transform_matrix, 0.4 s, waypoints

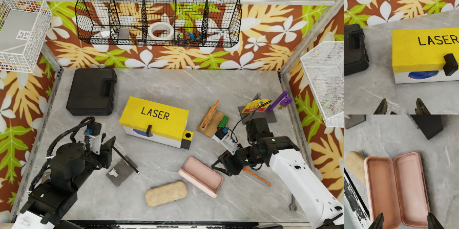R 242 -172 116, 1 61 -79, 63 -62 -47, 50. L 297 199 208, 83 -27 -49, -31 -95 0, 32. Camera 66 -2 834, 46 -1 -89, 1 -100 1
right matrix: 0.779 0.627 0.007 0.242 0.494 -0.620 0.610 -0.172 0.387 -0.472 -0.792 0.116; gripper: 0.050
left matrix: 0.461 -0.313 0.830 0.297 -0.154 -0.950 -0.273 0.199 0.874 -0.002 -0.486 0.208; gripper: 0.032

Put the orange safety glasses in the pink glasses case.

right matrix: 0.930 0.319 0.180 0.247 0.203 -0.858 0.471 -0.212 0.305 -0.402 -0.864 0.105; gripper: 0.040
left matrix: 0.462 -0.313 0.830 0.297 -0.154 -0.950 -0.272 0.199 0.874 -0.002 -0.487 0.208
